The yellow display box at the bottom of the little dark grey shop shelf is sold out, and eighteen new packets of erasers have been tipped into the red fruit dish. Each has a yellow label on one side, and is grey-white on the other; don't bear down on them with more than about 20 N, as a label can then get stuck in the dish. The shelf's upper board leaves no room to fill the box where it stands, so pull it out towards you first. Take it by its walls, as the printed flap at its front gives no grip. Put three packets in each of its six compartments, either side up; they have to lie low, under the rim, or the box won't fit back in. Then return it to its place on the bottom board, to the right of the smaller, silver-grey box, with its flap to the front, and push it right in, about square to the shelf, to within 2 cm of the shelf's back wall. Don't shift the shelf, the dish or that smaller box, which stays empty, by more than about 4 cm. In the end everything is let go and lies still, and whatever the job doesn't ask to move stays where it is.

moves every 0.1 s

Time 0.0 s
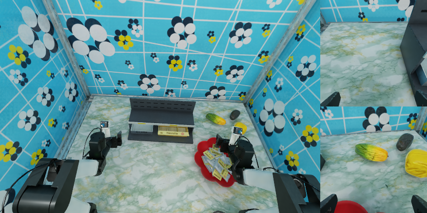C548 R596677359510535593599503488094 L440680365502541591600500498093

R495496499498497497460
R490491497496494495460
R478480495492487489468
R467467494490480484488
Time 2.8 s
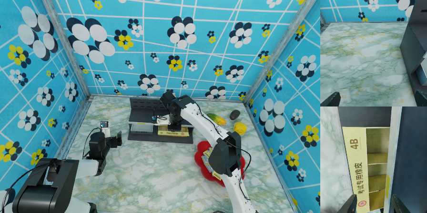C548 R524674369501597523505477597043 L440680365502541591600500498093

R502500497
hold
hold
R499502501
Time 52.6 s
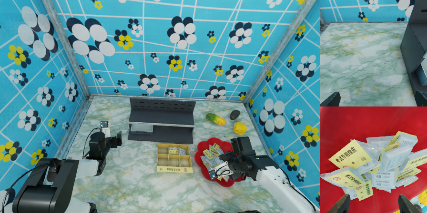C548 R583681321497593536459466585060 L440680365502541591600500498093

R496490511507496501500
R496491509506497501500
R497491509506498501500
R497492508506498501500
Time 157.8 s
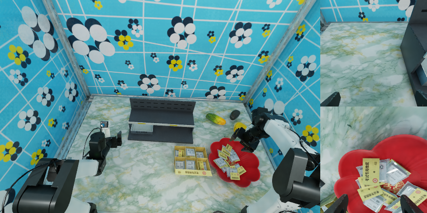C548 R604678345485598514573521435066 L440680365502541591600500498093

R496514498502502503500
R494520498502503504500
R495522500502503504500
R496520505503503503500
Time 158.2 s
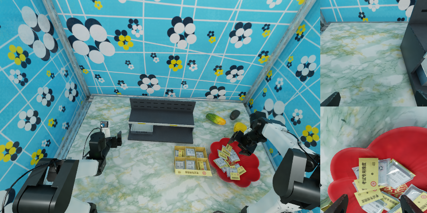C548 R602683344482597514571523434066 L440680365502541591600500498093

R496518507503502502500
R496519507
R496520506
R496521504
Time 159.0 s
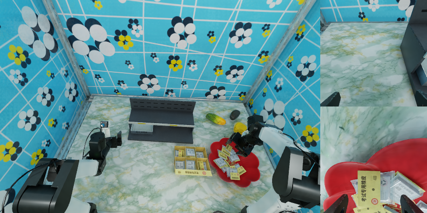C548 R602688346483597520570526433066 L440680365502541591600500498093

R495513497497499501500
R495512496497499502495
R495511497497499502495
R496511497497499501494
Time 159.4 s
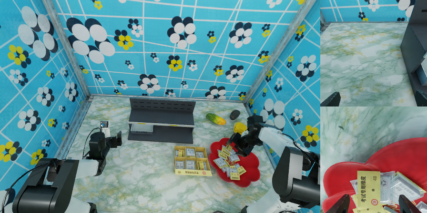C548 R602689346483597520570526433061 L440680365502541591600500498093

R496511497497500501494
R496511497497500501494
R496510497497500501494
R498508498498500501494
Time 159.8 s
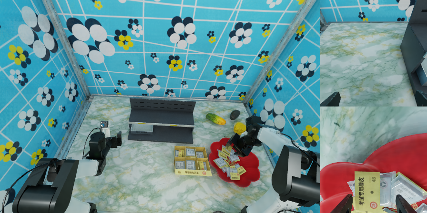C548 R601691345482597518570525433053 L440680365502541591600500498093

R499504499499500501494
R500501500500500501494
R500500501500500500494
R500500500500500500494
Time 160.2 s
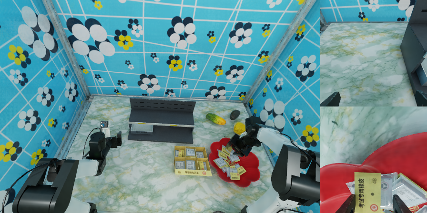C548 R601691345481597517570525433045 L440680365502541591600500498093

R500500500500500500494
R500500500500500500494
R500500500500500500494
R500500500500500500495
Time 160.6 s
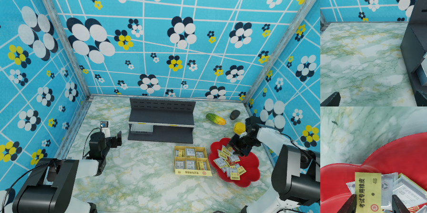C548 R601691345481597517570525433043 L440680365502541591600500498093

R500500500500500500507
hold
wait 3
R501491498500498500500
R502483497500496500500
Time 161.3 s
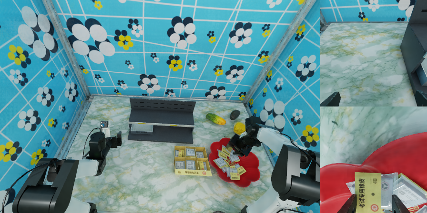C548 R601691345481597517570525433043 L440680365502541591600500498093

R499471495503485499500
R496459496507475499500
R487454495511463499500
R479453493514455499500
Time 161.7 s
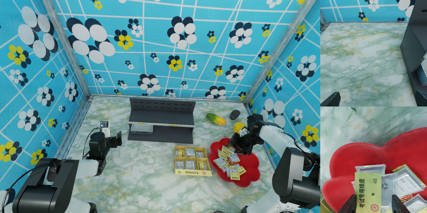C548 R599684343478596515583527451043 L440680365502541591600500498093

R468464487514449499500
R459475483514445499500
R453483481515442499500
R452489477515441499500
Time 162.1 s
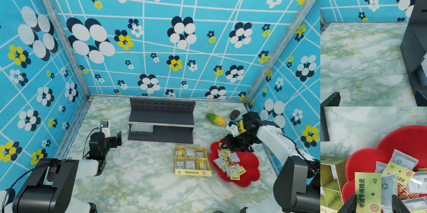C548 R587679340471595514596529503043 L440680365502541591600500498093

R452492475515440499500
R453492477516439500500
R453492478516439500500
R454493478516439500500
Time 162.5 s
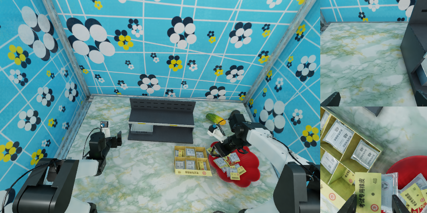C548 R572679334466594507577523560043 L440680365502541591600500498093

R454493477515440500500
R455493476515442501500
R460494478513449501500
R464496480512455501500
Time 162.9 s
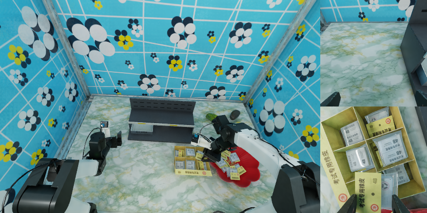C548 R557679329465594500532512594043 L440680365502541591600500498093

R471500483509465501500
R477504486507472501500
R485508489505482501500
R489511493503489501500
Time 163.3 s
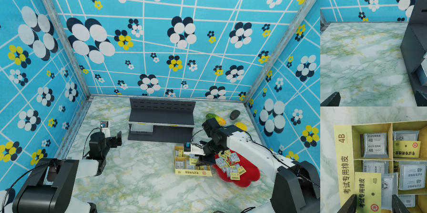C548 R549681325465594496506507600043 L440680365502541591600500498093

R494508496502494500500
R497503499501496500500
hold
hold
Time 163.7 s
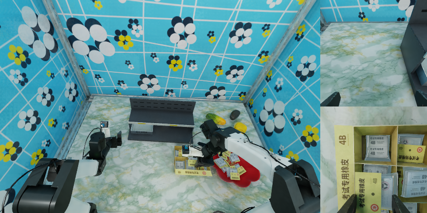C548 R548682324465594496503506600043 L440680365502541591600500498093

hold
hold
hold
hold
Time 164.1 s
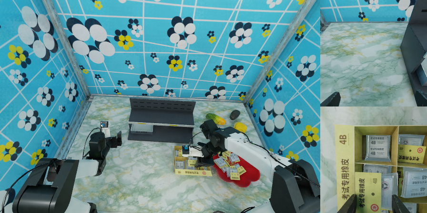C548 R548682324465594496502505600043 L440680365502541591600500498093

R499501499
R498504500
R498506500
R498508500
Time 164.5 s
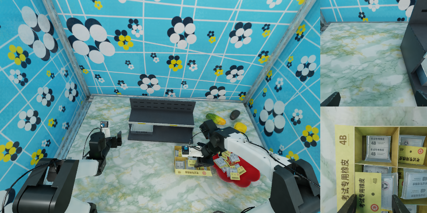C548 R548683324465594496501505600043 L440680365502541591600500498093

R499507499
R499505499
R500503499500501500514
R500503498500501500511
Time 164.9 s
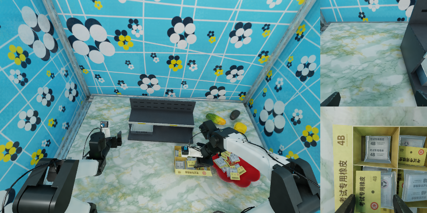C548 R548684325465594496501505600051 L440680365502541591600500498093

R500503498500501500506
R500502498
hold
hold
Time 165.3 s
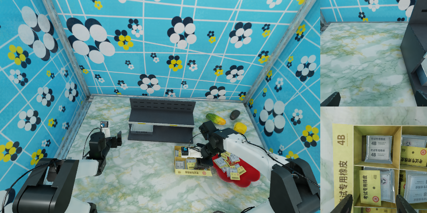C548 R548685324465594496501505600054 L440680365502541591600500498093

hold
hold
hold
hold
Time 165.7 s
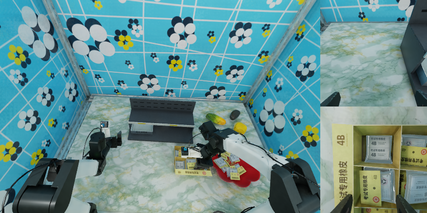C548 R548685324465594496502505600054 L440680365502541591600500498093

R501490500
R502480500500499499500
R513474504501495496500
R523470508501490493500
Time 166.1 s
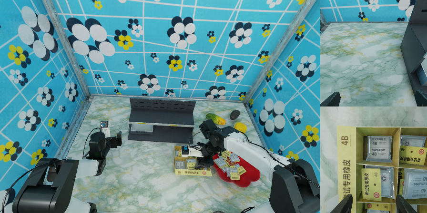C548 R548681325466594495500505600054 L440680365502541591600500498093

R544476512501481485500
R563484512499474478500
R574496511497468473504
R578502507495465471500
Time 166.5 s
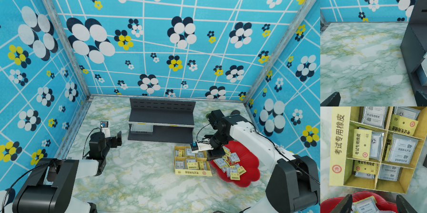C548 R564676331484599494481503598056 L440680365502541591600500498093

R570505504495467474500
R561504503495471477500
R544507502496478483500
R532509501496484488500
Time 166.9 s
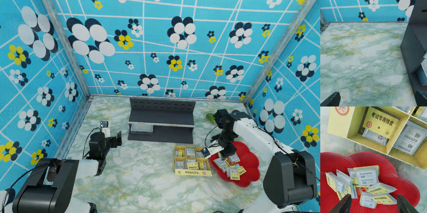C548 R579678332505599491460511591057 L440680365502541591600500498093

R521507500496489492500
R515506498496493494500
R511506497496496496500
R509505496496497497500
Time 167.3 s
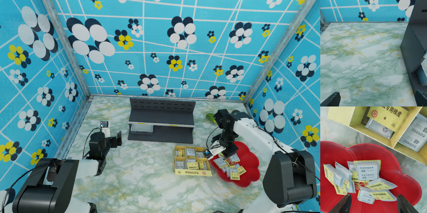C548 R581678333509599491455512589057 L440680365502541591600500498093

R509505496496498497500
R509505496496498497500
R508504496496499497500
R505503496497499498500
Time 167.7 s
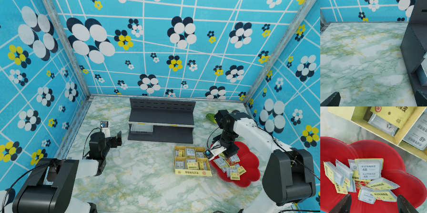C548 R583679333511599490454514588057 L440680365502541591600500498093

R502501497
R501499497
R500499497
R500500498
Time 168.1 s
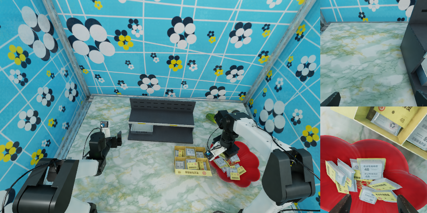C548 R583679332511599488454516587057 L440680365502541591600500498093

hold
hold
hold
R501508498499500501500
R502516497498500502500
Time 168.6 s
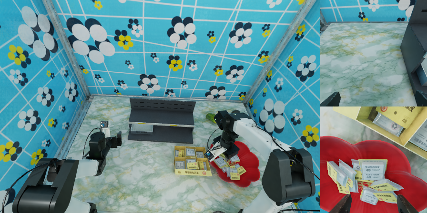C548 R584680331512598487454517587057 L440680365502541591600500498093

R502522496498500502500
R501525500500499503500
R499524504502499503500
R499523506503499503500
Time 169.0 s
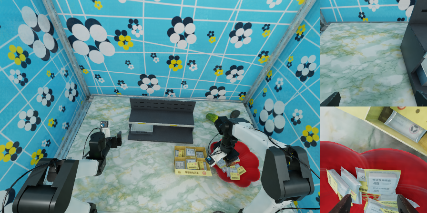C548 R586688328512598482454521586057 L440680365502541591600500498093

R498521508504500503500
R497519507504500503500
R496512508504500503500
R496507507504500503500
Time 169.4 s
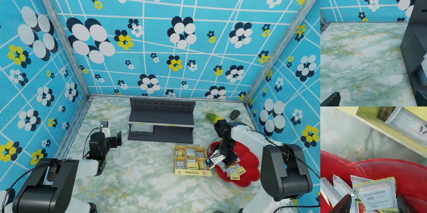C548 R586692327512598482454521586057 L440680365502541591600500498093

R496503506503500503500
R496502505503500503500
R496502505503500502495
R496502505503500502495
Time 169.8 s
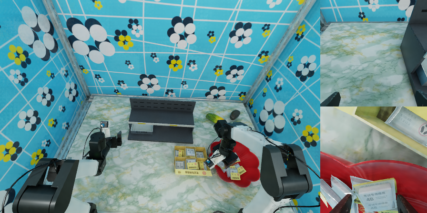C548 R586693327512598482454521586055 L440680365502541591600500498093

R496501506503500502494
R496501506503500503494
R496501506503500502494
R496500505503500502494
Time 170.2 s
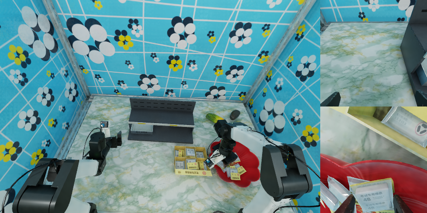C548 R586693328511598484454519586047 L440680365502541591600500498093

R497500503502500502494
R497499502501500501494
R498499501501500501494
R499499501501500501494
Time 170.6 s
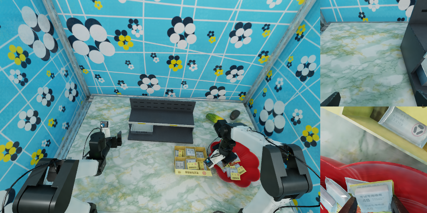C548 R586694328510598485453518587041 L440680365502541591600500498093

R499499501501500501494
R499499501501500501494
R499499501501500500494
R499499501501500500495
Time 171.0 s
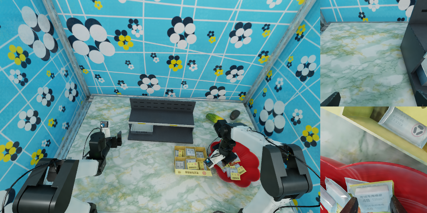C548 R585694328510598485453518586038 L440680365502541591600500498093

R499499501501500500507
hold
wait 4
R500491501500501500500
R499482502500502500500
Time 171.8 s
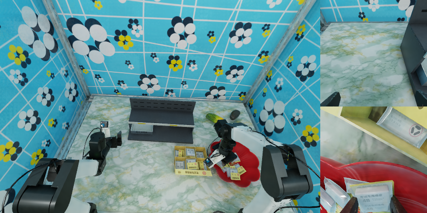C548 R585693329509599486453517587038 L440680365502541591600500498093

R497469503502509499500
R496458504504515498500
R487458504506522497500
R479464503505527496500
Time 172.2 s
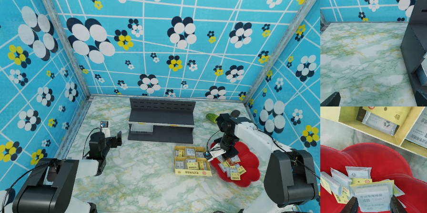C548 R583683332508599492466510593038 L440680365502541591600500498093

R463478506505532495500
R454488511506537495500
R454497513506537495500
R460504514505536495500
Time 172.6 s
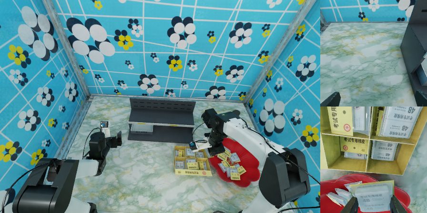C548 R567678336508600498493503600038 L440680365502541591600500498093

R472509513504531495500
R478511513504525495500
R486513511503518496500
R491514511503512496500
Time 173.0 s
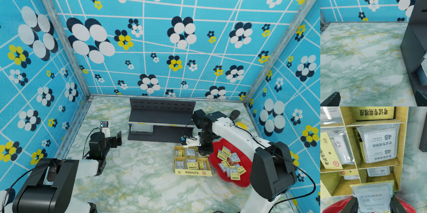C548 R560681337509600497515502599038 L440680365502541591600500498093

R496510510503507497500
R498507509503504497500
R499505507502502497500
R500505505501501496500
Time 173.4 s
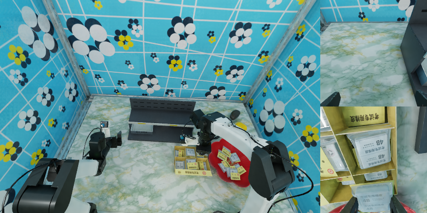C548 R559682339509600499520500598038 L440680365502541591600500498093

R500505504500501496500
R501505504500500496500
R501504504
R500500505
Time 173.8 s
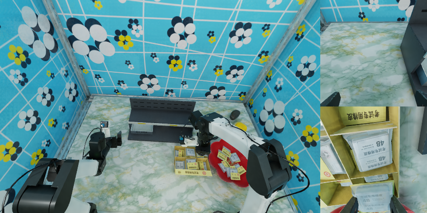C548 R559684339512599497520500598038 L440680365502541591600500498093

R499498504
R499498503
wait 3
R502501499
R504502498500498501500
R504502498
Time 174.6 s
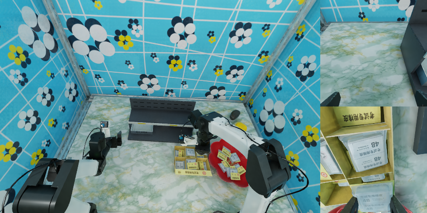C548 R559683340512599499520498598038 L440680365502541591600500498093

R504502498
R504505496
R504508496
R504507495
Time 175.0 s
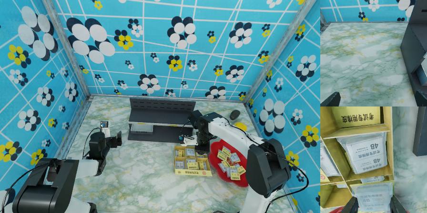C548 R559684340512599500519498598038 L440680365502541591600500498093

R503505496
R503503496499499500514
R504503496499499500511
R504503496499499500506
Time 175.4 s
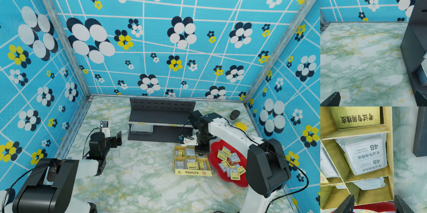C548 R559685340512599500519498598050 L440680365502541591600500498093

R504503496
R503502496
R502500498
R501498499
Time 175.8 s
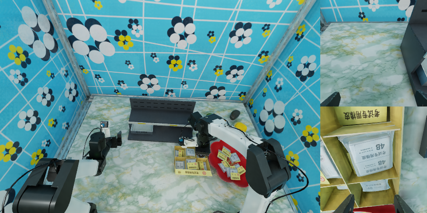C548 R560686339513599498518499598050 L440680365502541591600500498093

R501497500
R501497500
R500497500
R500497501
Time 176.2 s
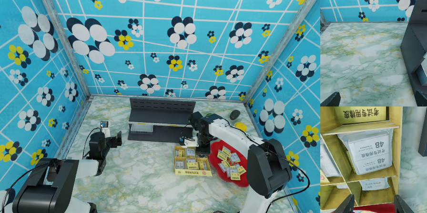C548 R560686339512599499518499598050 L440680365502541591600500498093

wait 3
R500491500
R501483500
R508477499501505501500
R514473500502510502500
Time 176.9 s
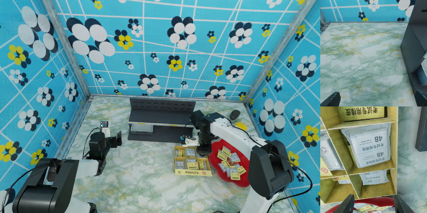C548 R561682339512599500519498598050 L440680365502541591600500498093

R529479497504521504500
R539486495505529505500
R550494491506539507500
R555500490507544508500
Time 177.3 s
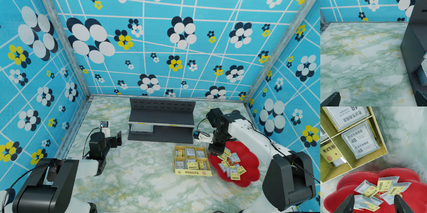C548 R577677336509600503548493588050 L440680365502541591600500498093

R556504493509548509515
R555506497511549510515
R549507500512545510509
R544508503512541509500
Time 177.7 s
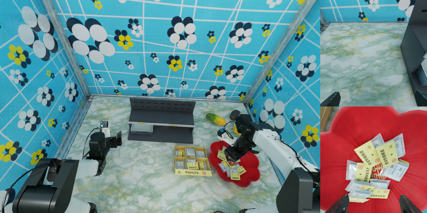C548 R597678331505600508584492553064 L440680365502541591600500498093

R534509506510534508500
R528511508509528507500
R516512510507519506500
R508513510506513505500
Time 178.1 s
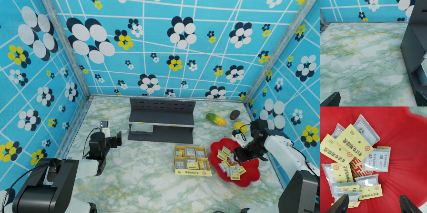C548 R607681330504599513596493527064 L440680365502541591600500498093

R501509511505507503500
R499506510504504503500
R499504508503503502500
R499504507502502502500
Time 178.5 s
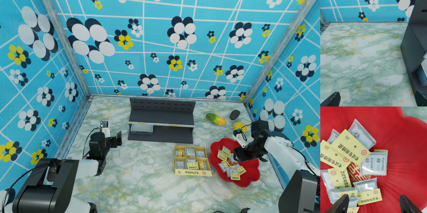C548 R608682331503599515597493524064 L440680365502541591600500498093

R498504506501502502500
R498504505501502502500
R498504504
R498504503
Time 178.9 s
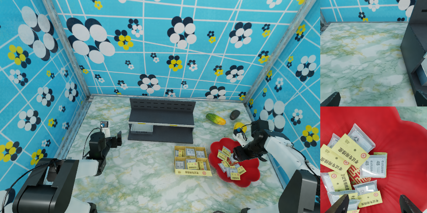C548 R607682332502599517597494523064 L440680365502541591600500498093

R499504501
R499503500
hold
hold
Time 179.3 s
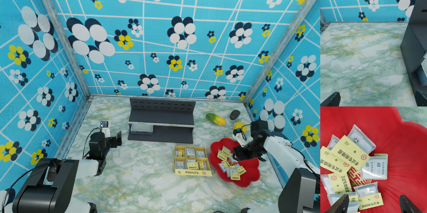C548 R607683333502599516597495522064 L440680365502541591600500498093

hold
R500508503
R501515506500499501500
R502521508
R502522509
